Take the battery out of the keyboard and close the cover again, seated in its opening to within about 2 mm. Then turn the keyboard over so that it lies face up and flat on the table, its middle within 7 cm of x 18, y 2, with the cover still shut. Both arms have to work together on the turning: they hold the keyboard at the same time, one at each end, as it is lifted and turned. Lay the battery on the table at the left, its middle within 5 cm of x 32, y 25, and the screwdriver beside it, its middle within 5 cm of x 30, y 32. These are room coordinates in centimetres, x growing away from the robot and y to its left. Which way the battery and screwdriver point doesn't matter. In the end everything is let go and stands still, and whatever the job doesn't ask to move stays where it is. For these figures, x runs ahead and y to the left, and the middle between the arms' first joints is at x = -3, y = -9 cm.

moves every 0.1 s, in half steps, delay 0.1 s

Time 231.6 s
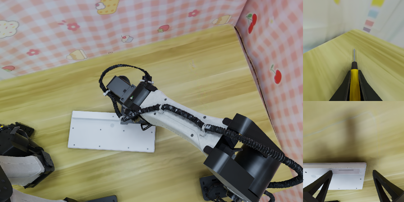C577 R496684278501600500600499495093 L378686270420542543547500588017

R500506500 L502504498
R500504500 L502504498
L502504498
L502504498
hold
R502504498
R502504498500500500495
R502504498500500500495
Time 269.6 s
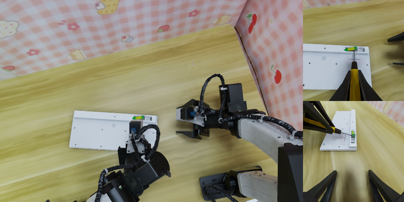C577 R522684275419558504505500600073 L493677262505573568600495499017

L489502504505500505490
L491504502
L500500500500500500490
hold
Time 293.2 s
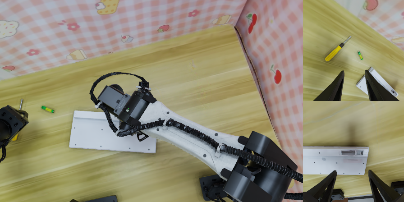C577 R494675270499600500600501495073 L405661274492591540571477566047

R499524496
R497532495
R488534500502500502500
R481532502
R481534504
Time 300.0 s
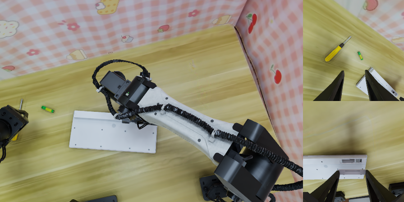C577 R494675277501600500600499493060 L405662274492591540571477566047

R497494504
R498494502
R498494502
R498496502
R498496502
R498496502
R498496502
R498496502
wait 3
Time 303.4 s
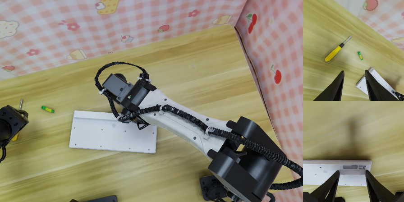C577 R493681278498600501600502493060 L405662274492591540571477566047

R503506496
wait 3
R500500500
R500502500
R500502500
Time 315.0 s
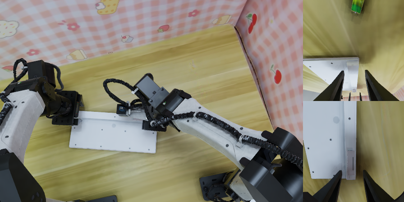C577 R498683278473596502506499600049 L442683282521598499506500600047

R503522495497500493500 L504516491
R501520494497500493500 L504514491
R501520494497500493500 L504514489
R503518496497500495500 L504512489
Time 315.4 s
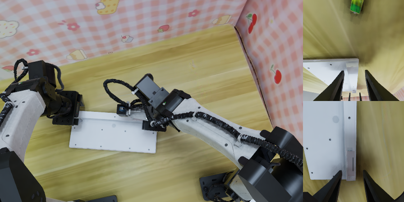C577 R498684278473596502506500600049 L442684282521598499506500600047

R501510496 L504512489
L504510491
L503504496
hold
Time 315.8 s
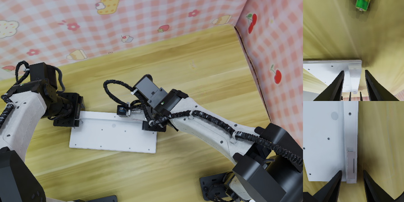C577 R498686277475597501506501600049 L442685281521598498506501600047

hold
hold
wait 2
R502502500500502498460 L500502498500500500460
R502500500500502498460 L500502498500500500460
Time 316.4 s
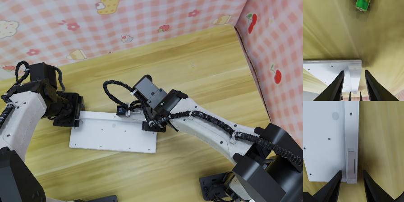C577 R498686277475597501505501600030 L442685280521598497506501600029

R502500500500502498470 L500502500500500500472
R502500502500502498477 L500504498500500500478
R502500502500502498477 L500504498500500500478
R502500502500500500477 L500504498500500500478
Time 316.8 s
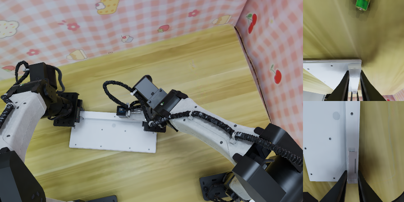C577 R498686277475597500505501600024 L442685281521598498505500600024

L498504498
L500504498
L500504498
L500504498
L500504498
L500504498
L500504498
L500504498
R504490501500500498490 L501494496
R506480501501500496490 L501482496498500500490
R506460511511502496490 L502462509509500498490
R505438526521502496490 L502440521519500498490
R504420542538504496490 L502422537535502497490
R503406554552504495490 L502406551552502497490
R501406553558504498490 L502406549558502498490
R500414547558504498490 L499414543558502498490
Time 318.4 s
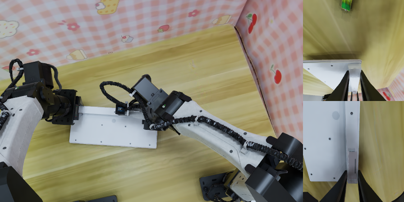C577 R499680281477596514506487599024 L443679285522597511505487599024

R500422541557504500490 L500422541556502497490
R500428539557504502490 L500426541558504498490
R499430536558506504490 L498426538557504500490
R497428536558504504490 L496424538557504500490
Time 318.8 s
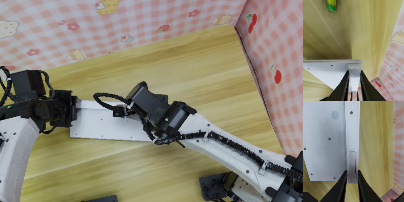C577 R499673284480592534504466594024 L443672287524592532504466594024

R495428536558504506490 L497422536557504500490
R497426536558504506490 L499422536557504500490
R497428534556504508490 L499424533557504500490
R495426534556504508490 L499422533557504502490
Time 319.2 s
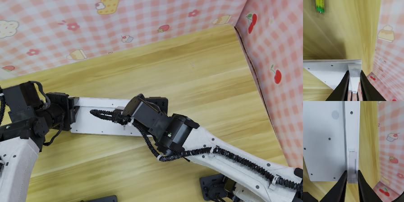C577 R499669285481584551503448586024 L443668288524583550503448586024

R495426532556504508490 L498422530557504502490
R494424529555504509490 L497420532557506502490
R494424527553504509490 L500420531555506501490
R496424528553504511490 L500420531555506501490
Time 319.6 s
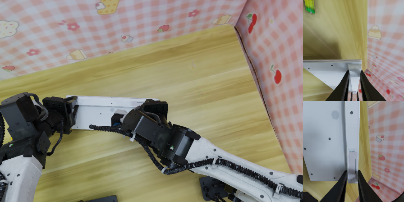C577 R499665286481572566502433574024 L443665288524572565502433574024

R497426526551504511490 L501422527553506503490
R495426523549504510490 L501422525553506503490
R494426521547504510490 L499424524551506502490
R496426520547504510490 L501424523551506502490
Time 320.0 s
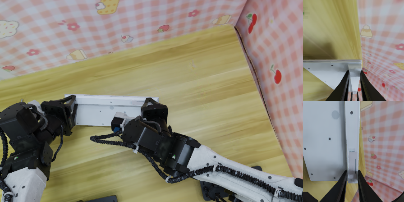C577 R499664287480563575501424565024 L442663288524563574501424565024

R496426518547504512490 L501424523551506502490
R497426516545504511490 L502424521550506504490
R495426515542504513490 L502422521548506504490
R495426513542504513490 L500422518548506504490
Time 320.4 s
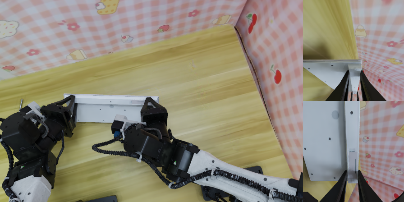C577 R499662287480553582500416554024 L442662288524553581500416555024

R494430511540504514490 L500424518546506505490
R494432509538502514490 L499426516544506505490
R492438509536502514490 L499430516542506507490
R490442508534502515490 L497436516542504507490
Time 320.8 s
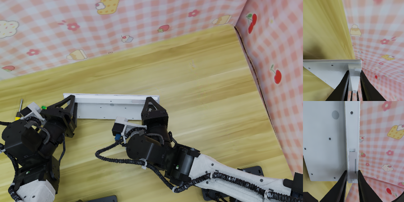C577 R499661287480543588499410544024 L443660288525544586500411545024

R491448506530502514490 L495440515539504508490
R489454506528502514490 L495446515537504508490
R489458506525504516490 L495450515535504507490
R491462504525504516490 L497452516535504509490
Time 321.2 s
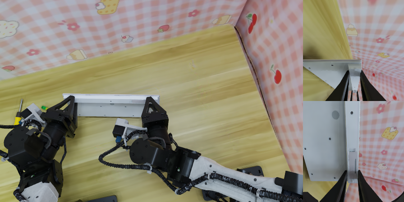C577 R499660287479536591499407536024 L443660288525536590499407538024

R491464504523502515490 L497452516533504509490
R493464505523504515490 L497452516533504509490
R491462502521502515490 L497454514533504509490
R493464503522502513490 L497456514533504507490
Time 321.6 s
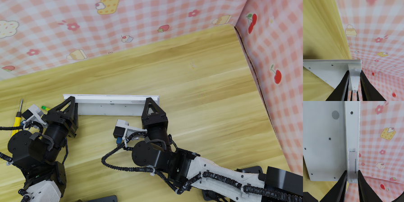C577 R499662287479531593499405531024 L443661288525531592499405532024

R494470501520502510490 L498462512529504506490
R494478501516502510490 L498470510525504505490
R494482499513500507490 L498478508519502506490
R494486499511500504490 L496484507513502505490
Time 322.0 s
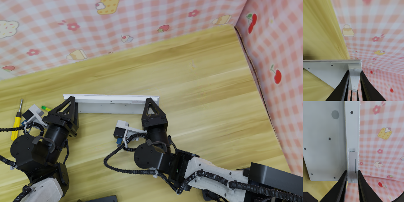C577 R499662287480525595500403526024 L443661288526524594500403525024

R495488497509498504490 L496488507509500504490
R496492497508498502490 L499494506508500502490
R496496497 L499500506504500501490
R496500497502498500490 L497504504
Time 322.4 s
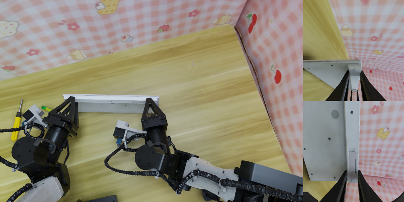C577 R499662287480522595500403523024 L443661288526521594500403522024

R496500497 L497504505
R496500497 L497504504
R496500497 L497504504
R496500497 L497504504
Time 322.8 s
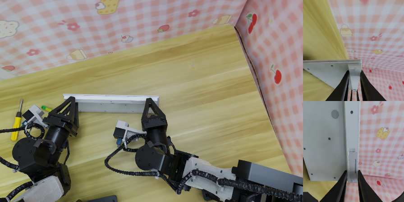C577 R499662287480522596500402522024 L443661288526520594500402521024

R496500497 L497504504
L497504504
L497504505
L497504505
L497504504
L497504504
L497504504498500502536
L497504504498500502536
L495502505498498502529
L494490507
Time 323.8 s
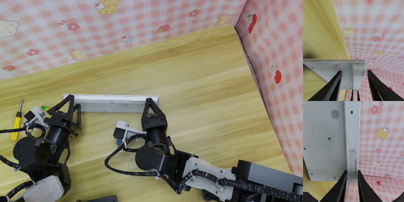C577 R499662287480521596500402522024 L443663287527523594498403524058

L494484509507498506500
L496482509507500506500
L496482507507500506500
L497490505499500504500
L497500504491500502500
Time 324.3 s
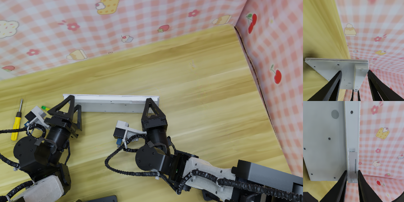C577 R499662287480521596500402522024 L443664287527524593498403526058

L498510498480500500500
L502520492470500498500
L505530485460500496500
L506538479454500495500
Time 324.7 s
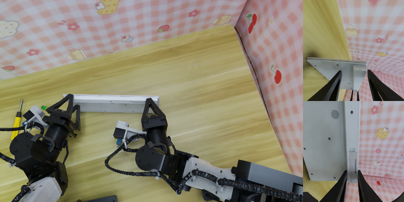C577 R499662287480521596500402522024 L442663288526530592498405532058

L507536477452500496500
L507530477451500498500
L507524477451500500500
L507522475451500502500
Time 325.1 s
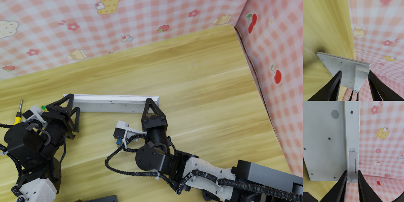C577 R499662287480521596500402522024 L442664287526546585497412548058

L506520473449502502500
L506518471446502503500
L506514471444502503500
L508512473442502502500
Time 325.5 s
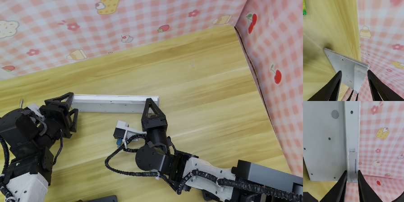C577 R499662287480521596500402522024 L442663287524562574499424564058

L506516471440502502500
L507520469438502501500
L507520467438502501500
L507518465438502501500
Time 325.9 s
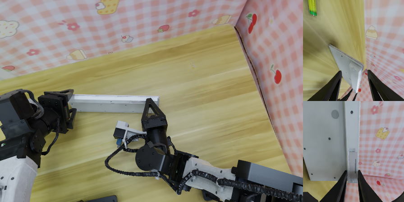C577 R499662287480521596500402522024 L442661288523578558502440580058

L505514464438502501500
L505514464438502501500
L506516462436502501500
L506518460437502499500
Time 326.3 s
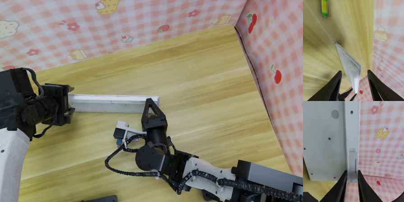C577 R499662287480521596500402522024 L442660289522591536504462593058

L507518457435500499500
L507518455434500501500
L508516461437498499500
L509516467441498500500
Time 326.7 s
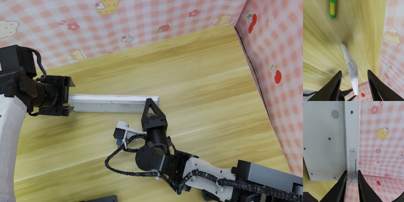C577 R499662287480521596500402522024 L442661291521596517506481598058

L507514465451496500500
L508512463457496499500
L508510463462496498500
L504508470465496499500
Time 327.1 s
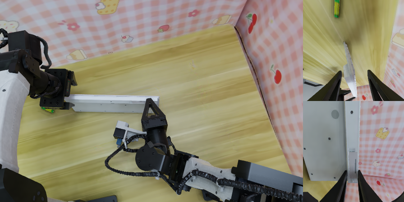C577 R499662287480521596500402522024 L442662292521598502507497600058

L505512475467496499500
L507512475469496500500
L507510475474496499500
L508510471476496499500
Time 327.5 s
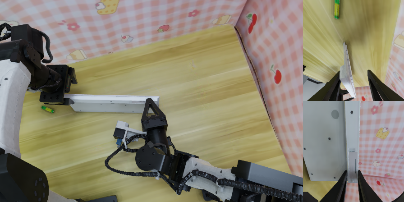C577 R499662287480521596500402522024 L442663294520598497507501600058

L507508469478496497500
L507508469480496498500
L506508471480496498500
L507508469480496498500
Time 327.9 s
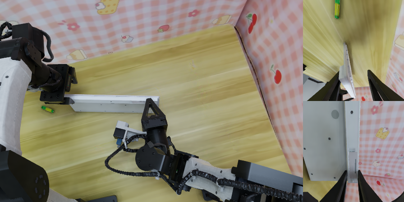C577 R499662287480521596500402522024 L442663294520598496506503600058

L506506473482496498500
L505504477486498499500
L503500484490498500500
L502498490
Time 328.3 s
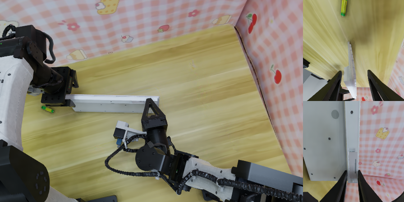C577 R499662287480521596500402522024 L442664291521597490505510599058

L501498496
hold
hold
hold
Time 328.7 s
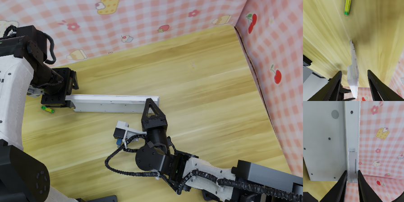C577 R499662287480521596500402522024 L443664290521597488504512599058

L500502502502500500460
L500502502502500500460
L500502502502500500461
L501502506504502499479
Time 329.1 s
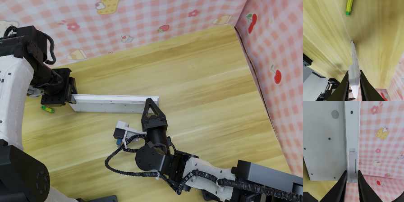C577 R499662287480521596500402522024 L442663290521597487503513599022

L501502506504502499480
L501502506504504499480
L501502506504504499480
L501502506
L501502506
L501502506
L501502506
L499502506
L499502506
L499502504
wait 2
R500500500500500500536
R500500500500500500536
R502498500500500500529
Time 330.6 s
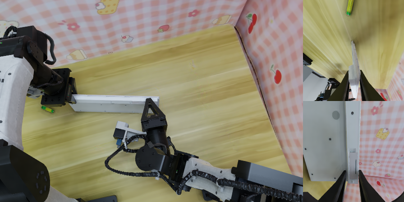C577 R498662287478522595499403523043 L442663289521597486503513599021

R509494506504506501500 L499502504
R513490507504508501500 L499502506
R511490508505508503500 L499502506
R511490508505508503500 L499502506
R513496507500506498500 L499502506
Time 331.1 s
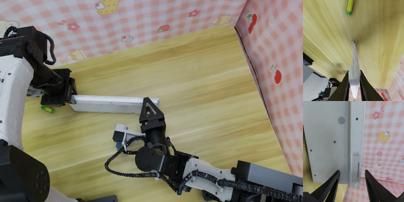C577 R497663286476524594497403524058 L442663289521597486504513599021

R512504502493506492500 L499502506
R515512499484504488500 L499502506
R513516497474502488500 L499502506
R509514494463500490500 L499502506
